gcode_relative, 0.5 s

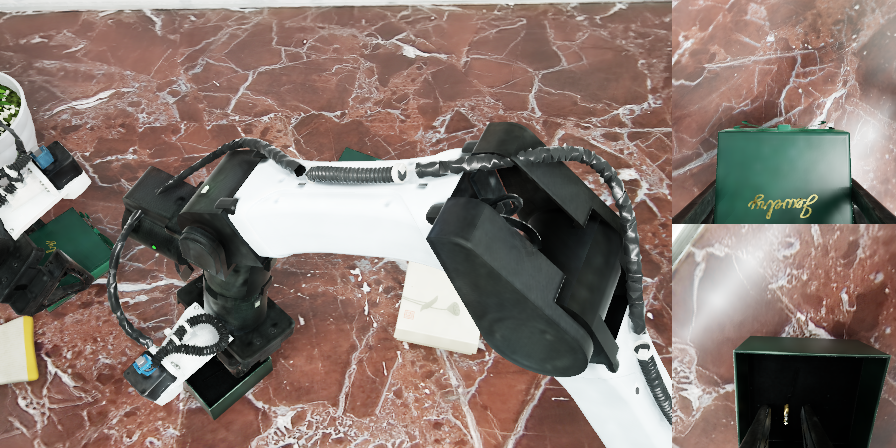R 177 92 30, -15 14 -98, 71 70 -1, 24. L 275 277 77, 36 -40 -84, -73 -68 1, 84. Camera -119 -12 727, 55 0 -83, -1 -100 0

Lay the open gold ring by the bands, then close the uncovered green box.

T1 G91 G1 X0.1 Y-0.7 Z-1.0 A-0.2 B0.0 C-0.3 S17.1
T2 G91 G1 X0.0 Y0.0 Z0.0 A0.0 B0.0 C0.0 S82.2
